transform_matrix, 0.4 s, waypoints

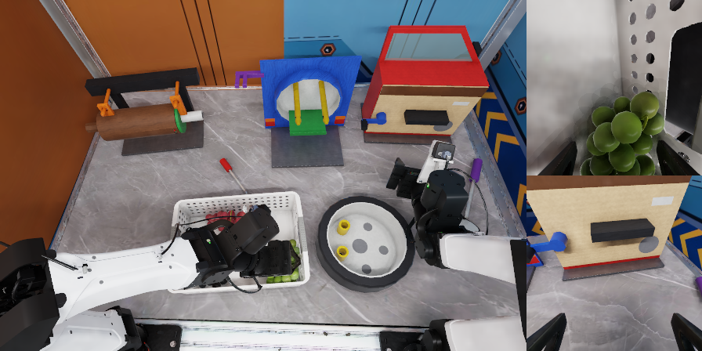R 384 -336 92, 91 -22 -34, -23 -97 -1, 99. L 164 -9 42, 13 -55 -82, -4 -83 55, 73. Camera -5 -11 720, 50 7 -86, 3 -100 -6
right matrix: 0.329 -0.234 0.915 0.384 -0.085 -0.972 -0.219 -0.336 0.941 -0.006 -0.340 0.092; gripper: 0.099
left matrix: 0.991 -0.036 0.129 0.164 0.042 -0.831 -0.554 -0.009 0.127 0.555 -0.822 0.042; gripper: 0.073

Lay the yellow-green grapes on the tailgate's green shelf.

left matrix: 0.992 -0.032 0.124 0.163 0.042 -0.835 -0.549 -0.007 0.121 0.550 -0.827 0.040; gripper: 0.012
